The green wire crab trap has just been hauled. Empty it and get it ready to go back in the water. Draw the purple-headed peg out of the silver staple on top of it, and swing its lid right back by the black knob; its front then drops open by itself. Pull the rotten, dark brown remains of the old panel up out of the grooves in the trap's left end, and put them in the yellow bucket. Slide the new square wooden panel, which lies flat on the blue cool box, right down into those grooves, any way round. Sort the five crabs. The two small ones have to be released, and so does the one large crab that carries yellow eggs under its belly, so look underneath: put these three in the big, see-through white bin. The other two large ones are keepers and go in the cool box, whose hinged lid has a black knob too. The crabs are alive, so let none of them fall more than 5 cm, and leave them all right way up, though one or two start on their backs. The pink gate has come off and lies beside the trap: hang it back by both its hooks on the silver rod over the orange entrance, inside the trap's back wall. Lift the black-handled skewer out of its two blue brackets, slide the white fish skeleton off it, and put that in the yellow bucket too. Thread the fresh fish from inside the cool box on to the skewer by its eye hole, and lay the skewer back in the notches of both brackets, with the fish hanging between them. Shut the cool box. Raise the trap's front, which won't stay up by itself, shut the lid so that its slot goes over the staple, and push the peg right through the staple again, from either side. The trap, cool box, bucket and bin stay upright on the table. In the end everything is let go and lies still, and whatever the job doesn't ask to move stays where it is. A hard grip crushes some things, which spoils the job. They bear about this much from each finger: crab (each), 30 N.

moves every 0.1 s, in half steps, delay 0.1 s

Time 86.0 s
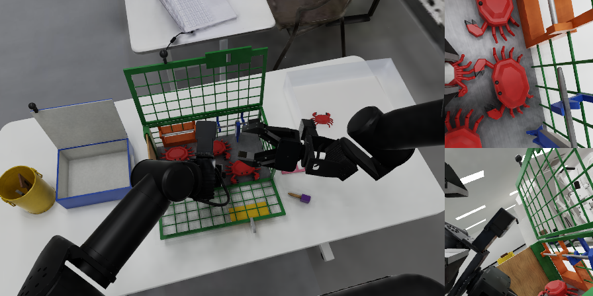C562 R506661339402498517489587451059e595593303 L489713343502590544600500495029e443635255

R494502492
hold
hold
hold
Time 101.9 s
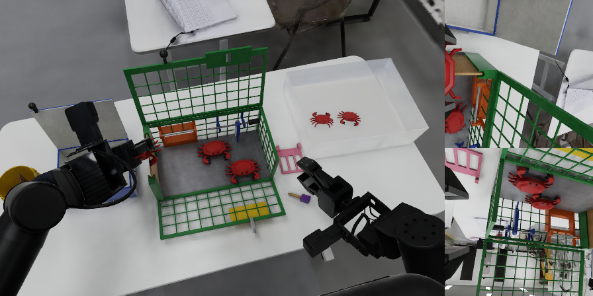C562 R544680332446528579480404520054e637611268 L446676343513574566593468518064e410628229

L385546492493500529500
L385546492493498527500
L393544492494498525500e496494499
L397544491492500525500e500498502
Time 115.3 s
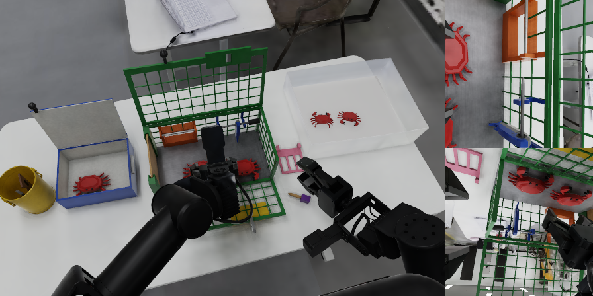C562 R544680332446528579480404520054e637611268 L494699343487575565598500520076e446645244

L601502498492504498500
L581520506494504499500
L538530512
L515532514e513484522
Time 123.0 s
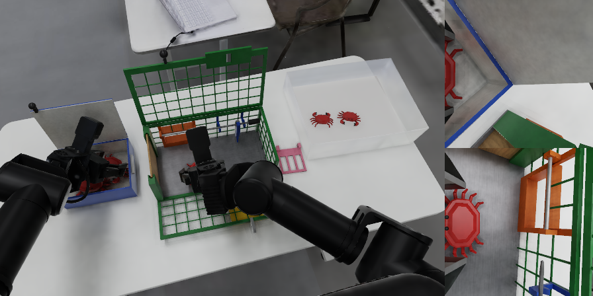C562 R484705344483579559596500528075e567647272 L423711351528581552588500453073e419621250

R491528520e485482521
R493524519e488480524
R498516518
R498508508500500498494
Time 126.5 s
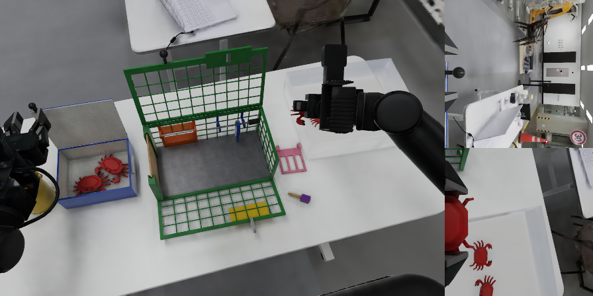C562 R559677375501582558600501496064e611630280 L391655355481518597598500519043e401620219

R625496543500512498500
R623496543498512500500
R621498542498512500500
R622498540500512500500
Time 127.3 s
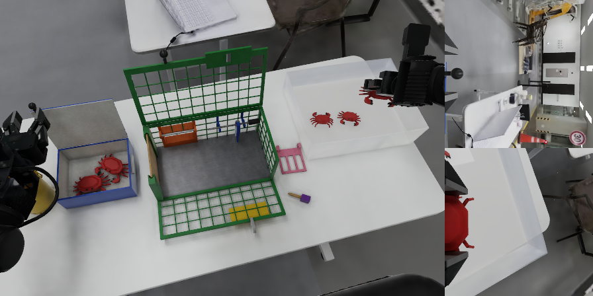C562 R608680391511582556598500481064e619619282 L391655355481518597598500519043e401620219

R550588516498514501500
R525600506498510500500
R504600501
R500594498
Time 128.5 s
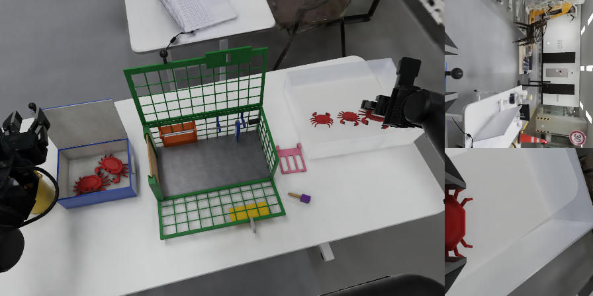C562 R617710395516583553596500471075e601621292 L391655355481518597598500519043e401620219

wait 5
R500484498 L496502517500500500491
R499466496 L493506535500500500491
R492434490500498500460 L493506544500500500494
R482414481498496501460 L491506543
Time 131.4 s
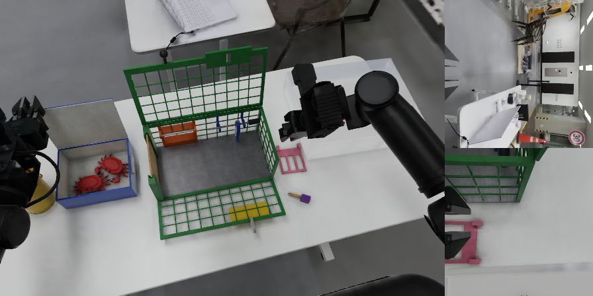C562 R542695362482596521597515517020e596629288 L389655364481517597598500519016e405622227

hold
hold
hold
L505500481496500499490
L507496463494500499490
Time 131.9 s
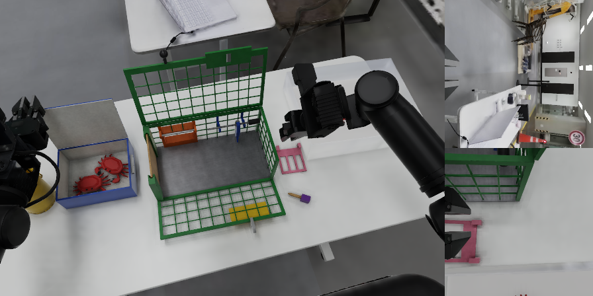C562 R542695362482596522597515517020e596628288 L389655363481518597598500519016e404622226

L512500433492500500490
L518506412488500499490
L520518404486502499490
L519526406488502499490
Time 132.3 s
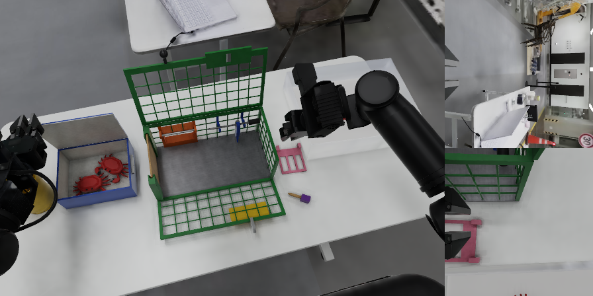C562 R542695362482596522597515517020e596628288 L392657349481525595598500520016e399616215

L518538412488500497490
L517546416488500497490
L517556424488502497490
L515562430488502497490
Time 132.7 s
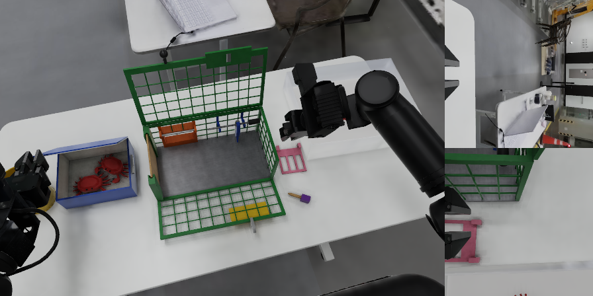C562 R542695362482596522597515517020e596628288 L395666331482534592598500520016e395610204

L512568441488500497490
L510572449490500500490
L510580461490500500490e511532488
L508588469488500497490e516542494
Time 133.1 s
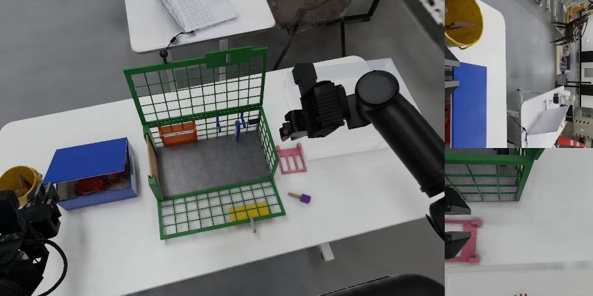C562 R542695362482596522597515517020e596628288 L397682319483543589598501519016e395611200

L504578484491500496490
L501568496492500498490
L501544504
L500526508498500500490
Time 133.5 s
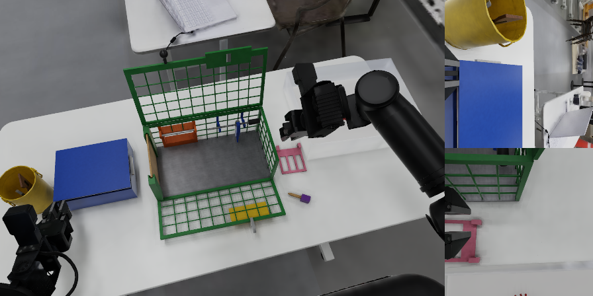C562 R542695362482596522597515517020e596628288 L398699315483550585598500519016e399619200

L500508508500500498527
L501504502500498498527
L501496502500500500522
L500488508502500500506
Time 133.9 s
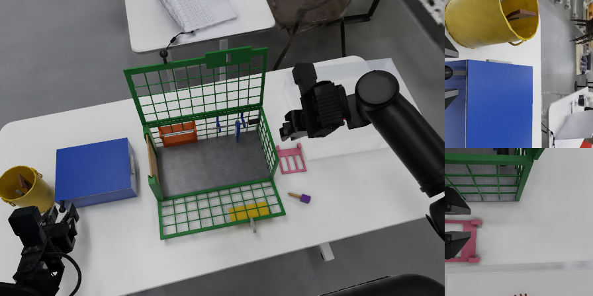C562 R542695362482596522597515517020e596628288 L398703315484551584598500519036e400621201

L500486510
L498484510
L498488508
L497492505
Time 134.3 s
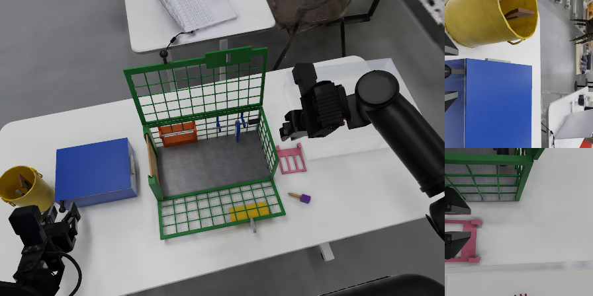C562 R542695362482596522597515517020e596628288 L399702315484551584598500519042e400621201

L499494504
L500496502
hold
hold
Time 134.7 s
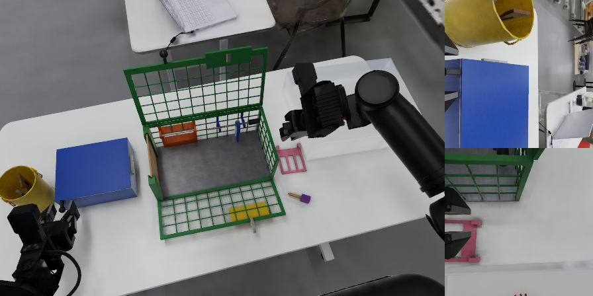C562 R542695362482596522597515517020e596628289 L398701316484551585598500519042e400621201

hold
R497516503
R494530507500500502500
R488548505
R487560509
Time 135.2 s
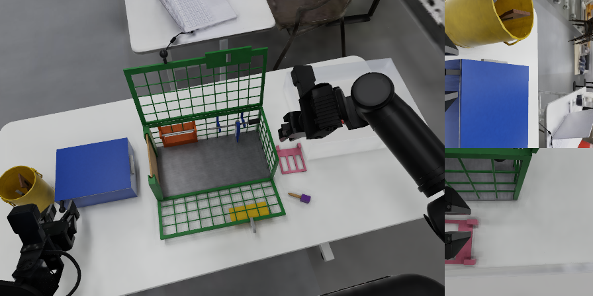C562 R541699363481596522597515517020e594628289 L398701316483551585598500519042e400621201

R485562509
R487558509
R490544508
R493534504
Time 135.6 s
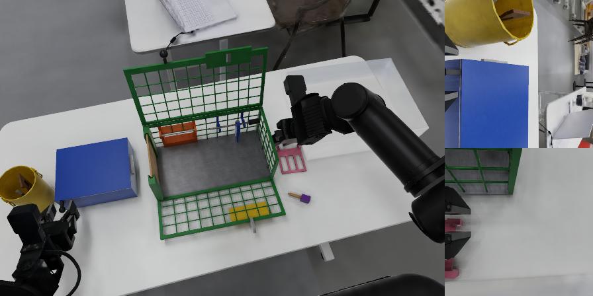C562 R539709366481596522597516517020e589628291 L398701316483551585598500519042e400621201

R495518503500500500480
R496506499500500500480
R499502498500500502490
R499502498498500501492
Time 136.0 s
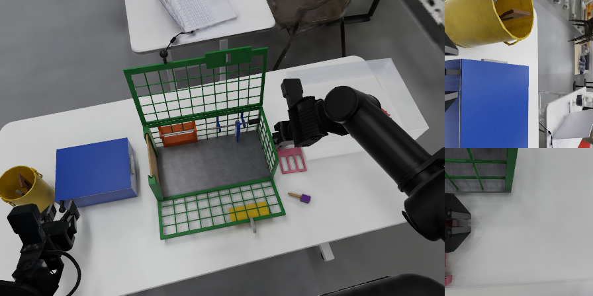C562 R538713366481596522597515517009e586627292 L398701316483551585598500519042e400621201

R500502498498500500492
R500502498500500500492
hold
hold
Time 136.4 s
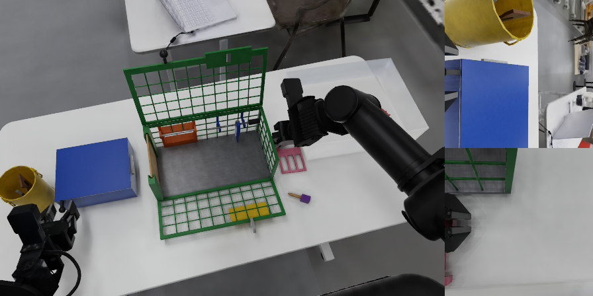C562 R538713366481596522597516517009e586627292 L398701316483551585598500519042e400621201

hold
hold
R501488494
R500472490
R500456475
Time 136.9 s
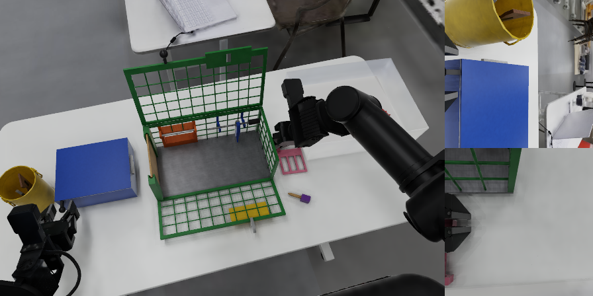C562 R538712365481596521597516516008e587628291 L398701316483551585598500519042e400621201

R501448463
R506454444
R506458434
R506470442
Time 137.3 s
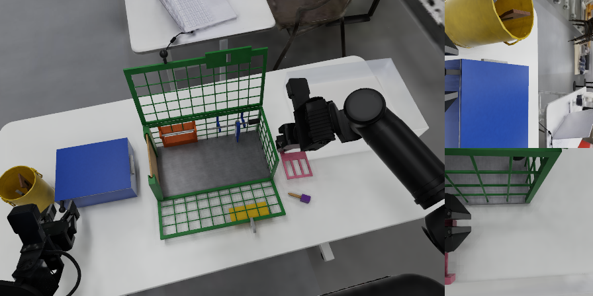C562 R539702356481596521597516516008e596633285 L398701316483551585598500519042e400621201

R507478456
R503486480
R499494496
R500496502
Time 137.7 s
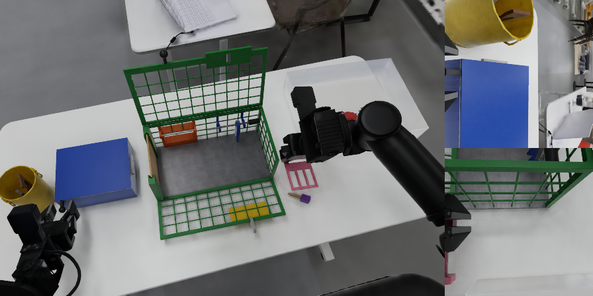C562 R540699348481596521597516517008e602637279 L398701316483551585598500519042e400621201

R499496504
R499494504
R497494503
R499496504
R500496502
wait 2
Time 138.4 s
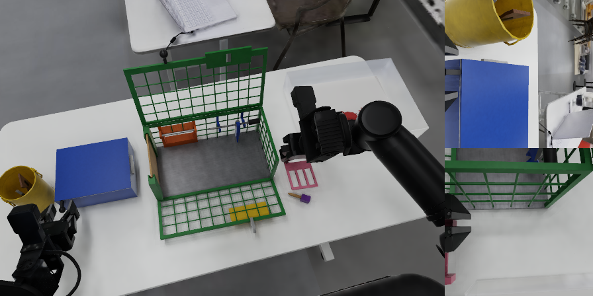C562 R540699349480596522597516517008e602637279 L398701316483551585598500519042e400620201

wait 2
R503484497 L501492486
R506466491 L505484470
R511430480501496502493 L528468460502510499540
R514404468505492505493 L550458457505520497540
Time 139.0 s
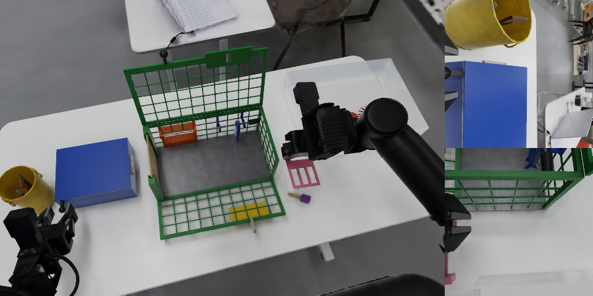C562 R541693347480596521597517517008e604636278 L400698313484550585598500518047e398617199

R505396470519472521493 L576458484508534494537
R495400470530452536493 L598462512510544492518
R493410471535446542493e576476461 L608456531513550491507
R488418472537444544493e579470454 L611452536515552491500
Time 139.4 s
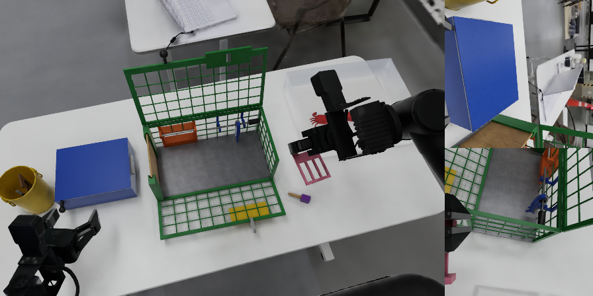C562 R540674342460588527588528539008e614634274 L414690311506545589600496496089e396611196

R472424464540436547493e580464450 L612450538515552491500
R458420461541430551493e576462449 L610448539515552489500
R464438460534442539493e557468461 L561466529512528495500
R442440451539432543493e539482468 L561468529512528495500e516532520
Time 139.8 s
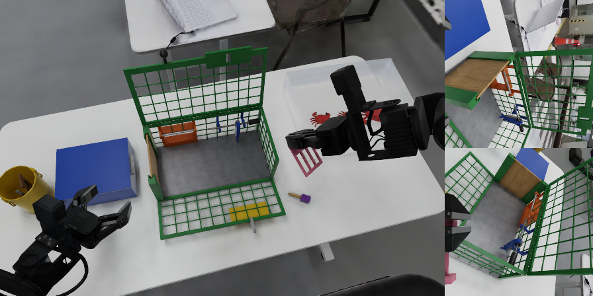C562 R535660340429565527560537571008e625629267 L439680318545534583589491455090e397616202

R420446449542428547493e508504483 L596460530512546493500
R394464447539426549493 L612446540515552489500
R383480455536434546493 L609444543517552490500
R379490464529446542493 L611446544517550490500
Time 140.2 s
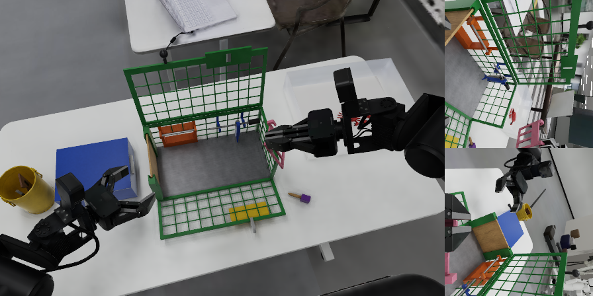C562 R521649333407535504514525596008e627629265 L456673322569526568572491431090e401622208

R382492471526452537493 L613450542515552489500
R413500478517468525493 L614460538515552489500
R444504486509482515493 L610468537517548490500e587542606
R475506494505492505493 L584486527510534492500e575530578
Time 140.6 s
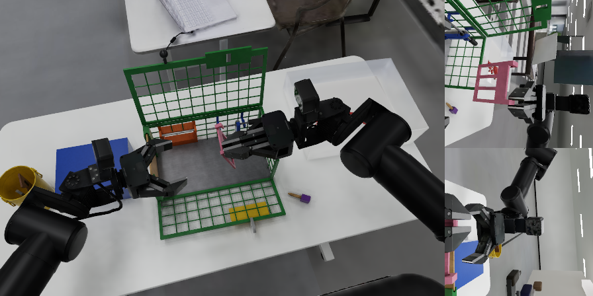C562 R498647326404511475475503597008e607640272 L481663329593513534535497406090e413632229

R490506498 L554492522506520493500
R498504500 L522500512504510499500
R499504498 L511500505
R499502498
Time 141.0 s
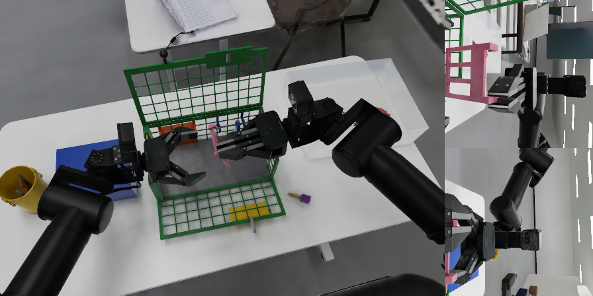C562 R496647326404510474474501596008e604640273 L491661333597508522522500402090e423635239

R499502498 L502502499
R499502498 L502502499
L502504499
L502502499
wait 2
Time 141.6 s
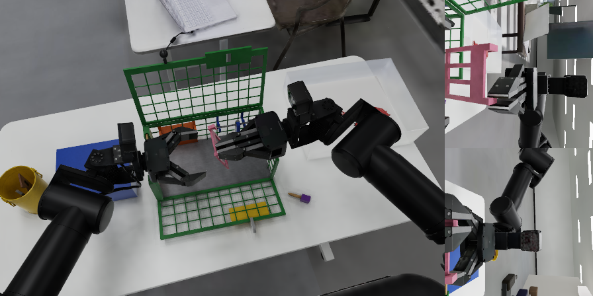C562 R496647326404510473473501596008e604640273 L491662333597509522522500402090e423635239

hold
L514500501
L526498504
L537498507
L541500510
L539502508
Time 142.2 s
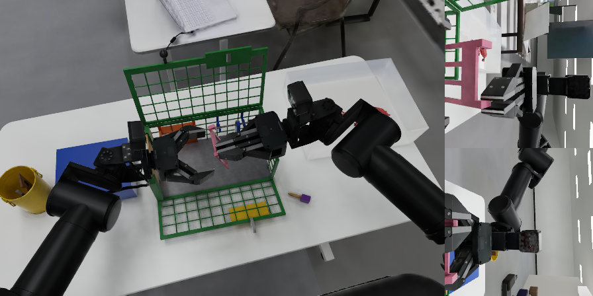C562 R496647326404510473473501596008e604640273 L495662334597509522522500402090e425636241

L531502508
L513502505500500500460
L503502503500500500460
L498502501500500500460
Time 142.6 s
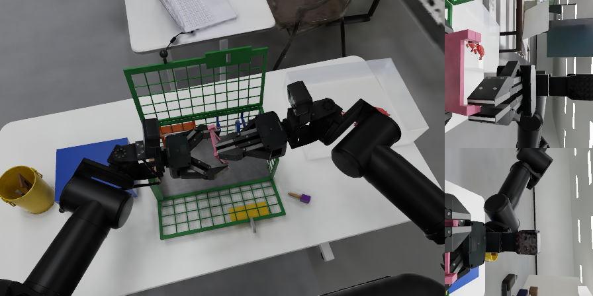C562 R496647326404510473473502596008e604640273 L501662335597508521521500402076e428637243

L500500500500500500460
L498500500500500500460
L498500500500500500460
hold
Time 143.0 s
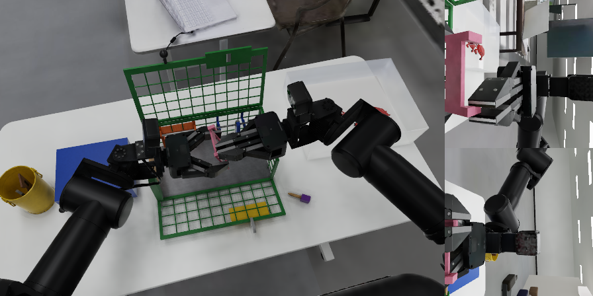C562 R496647326404510473473502596008e603640273 L501662335597508521521500402072e428637243

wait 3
R500500500500500500517
R500500500500500500517
R500500500500500500514
hold
hold
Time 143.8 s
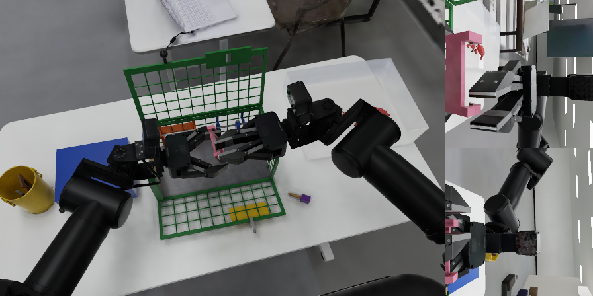C562 R496647326404510473473502596023e604640273 L501662335597509521521500402072e428637243

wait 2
R517498504
R535496509
R559502512499508498482 L484498498500496500490
R573508512497514495482 L467498494498494500490
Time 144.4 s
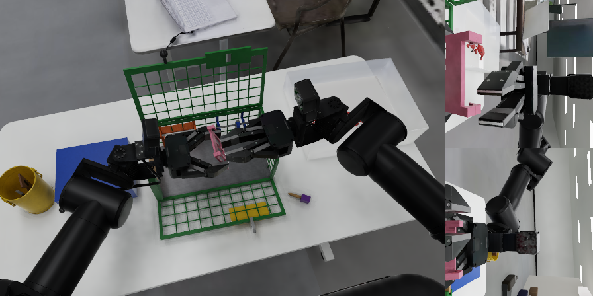C562 R500647327404510474474502596021e607639272 L501662335597508521521500402072e427636242

R561538486491534485490 L462500503493468504490
R540562463489554479500 L470500513487444509490
R534584430484562473500 L466500512485434511490
R538590423480568472500 L458500521483428510490
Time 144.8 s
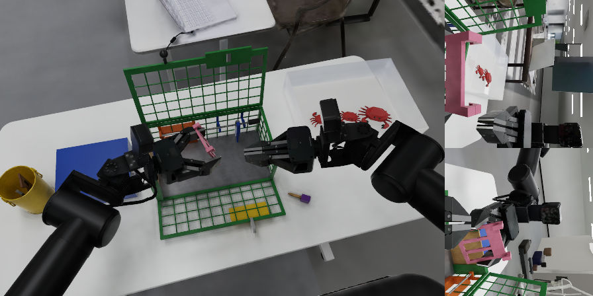C562 R511655325402521505507509599003e622637258 L493661339586515549550496414072e418636232

R537592416480568472500 L448500528483426510490
R535592418480570472500 L444500536483426510490e509520473
R533590417478570472500e482532380 L443516539483424510490e535538492
R530586419478570474500e450548376 L449528541486424507490
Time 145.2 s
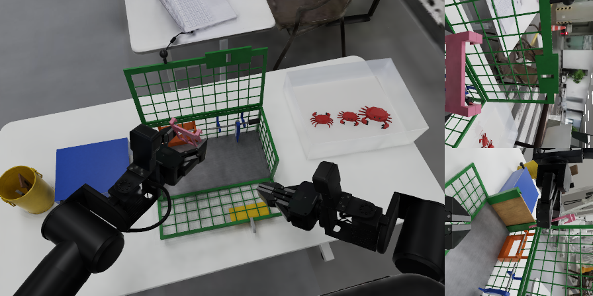C562 R520675313426544550561512579003e629638235 L480663347542530585590494457072e416637224

R529586425481572475500 L466572531486436507490
R525594424480572474500 L476606523486444505490
R510604451482558483500 L489630510489456503490
R498614483484542488500 L504634501491468502490
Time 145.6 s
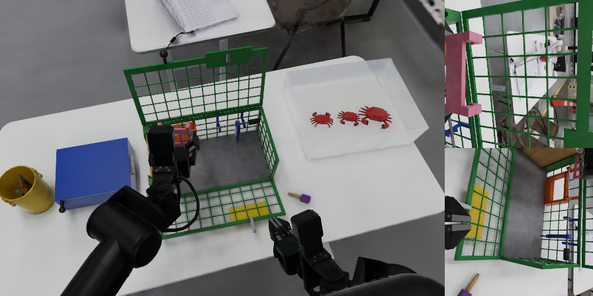C562 R527690302467561572592504539003e616647214 L471675353501538593600498500072e428646227

R497588503492524492500 L501618515491478502490
R493552513497510497500 L496594534491486502490
R497522512 L491548545498492501490
R497506505 L493520544
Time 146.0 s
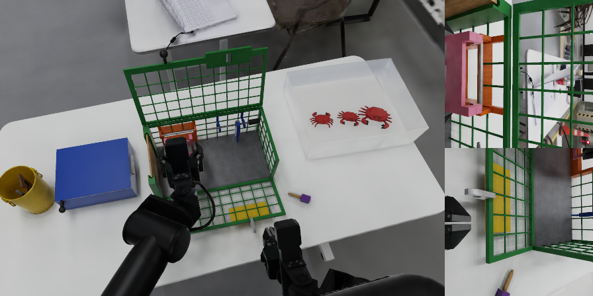C562 R527708301486567572598500519003e602652209 L469699358483543589598500519072e444652232

L498506526
Re508500510 L500498510
Re508500510 L501498502
hold
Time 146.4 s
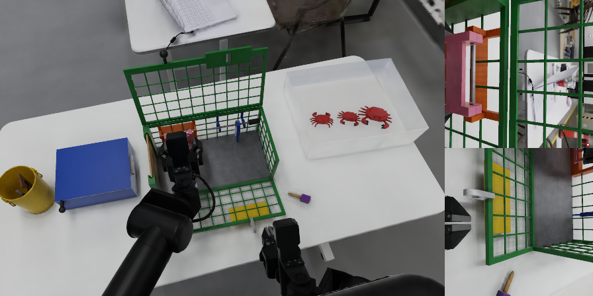C562 R527709301486567572598500519003e602653210 L469701362483542589598500519072e448651236

hold
hold
hold
hold
hold
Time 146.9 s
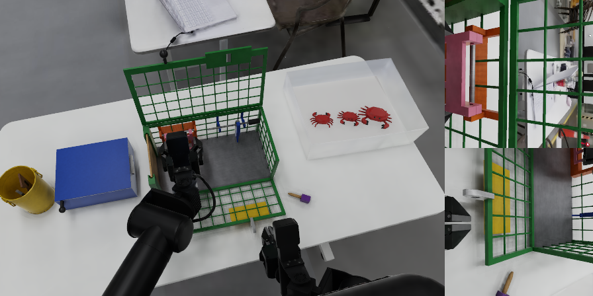C562 R527709301485567573598500519003e602653211 L469701362483542589598500519072e448651236

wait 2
L498500510
L496500517
L495498521
L495500521
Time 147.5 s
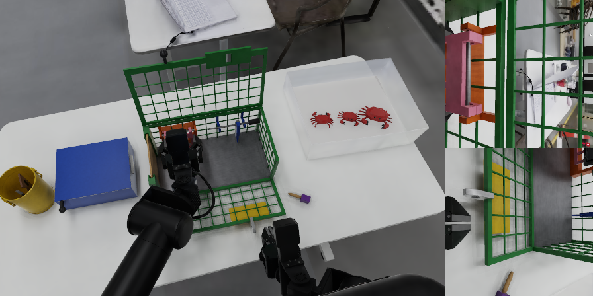C562 R527709301486567573598500519003e603653211 L469701364483543589598500519072e449650238

L497500512
L499498504e492494506
L500508500e492494506
L496516499
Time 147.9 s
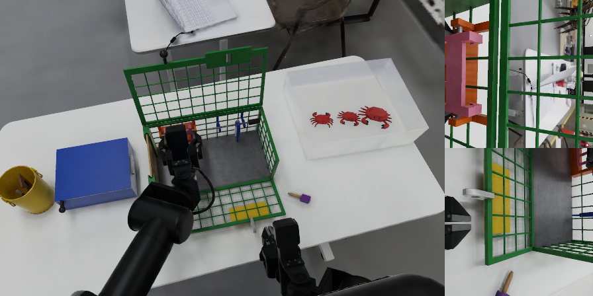C562 R527709301486567573598500519003e603653211 L468701366483542589598499520072e450649240

L497524497
L502522499
L504514499500502500514
L502504499500502500513
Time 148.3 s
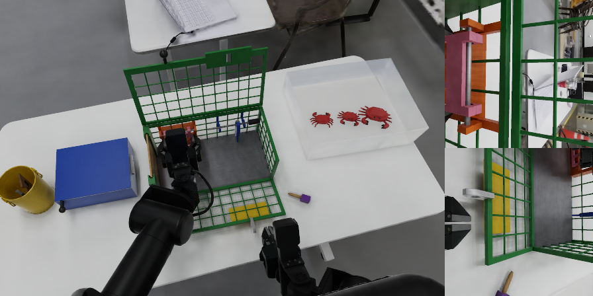C562 R527709301486567573598500519003e603653211 L468705366483542589598500519072e451649241

L500502498500500500511
hold
hold
L500504498
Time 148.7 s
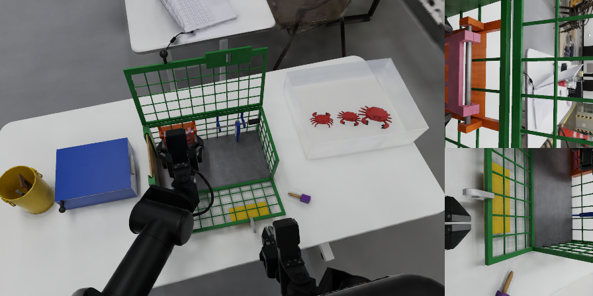C562 R527709301486567573598500519003e603653211 L468705366483542589598499519084e451649241

hold
hold
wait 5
L503494486
L505486470
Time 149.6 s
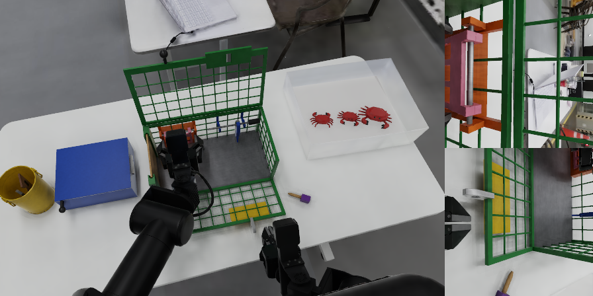C562 R527709301486567573598500519003e603653211 L468705366483542589598499519084e450649240

L509472447
L511458429502502500500
L509432449508506502460
L503414472512506503460
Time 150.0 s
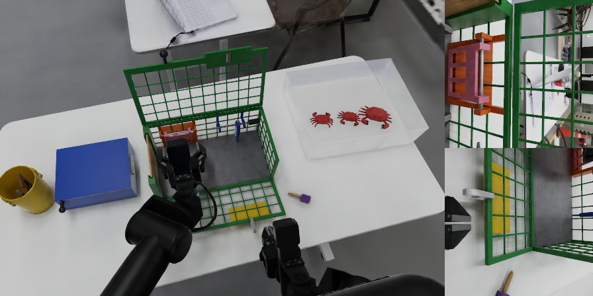C562 R527709301486567573598500519003e603653211 L470698356483541590598500519079e442651232

L495388497516506504469
L492378506517508504489
L486366513519508505500
L489366512519508505500
